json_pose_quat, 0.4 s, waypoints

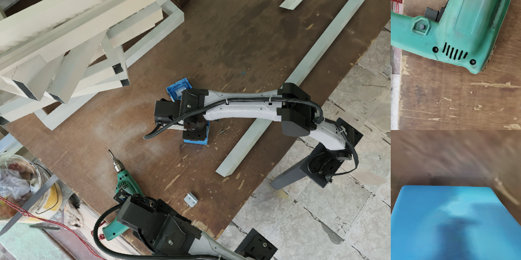R 375 10 64, 2 -9 -100, 59 -81 8, 5. L 289 299 198, 35 9 -93, 8 -100 -6, 44. Camera 182 244 1135, 17 -21 -96, -76 -65 0
{"right": {"position": [0.375, 0.010, 0.064], "rotation": [0.044, 0.950, 0.308, -0.006], "gripper": 0.005}, "left": {"position": [0.289, 0.299, 0.198], "rotation": [0.037, -0.983, -0.033, -0.178], "gripper": 0.044}}

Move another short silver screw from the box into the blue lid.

{"right": {"position": [0.378, 0.009, 0.137], "rotation": [0.023, 0.951, 0.300, 0.075], "gripper": 0.002}, "left": {"rotation": [0.038, -0.983, -0.033, -0.177]}}
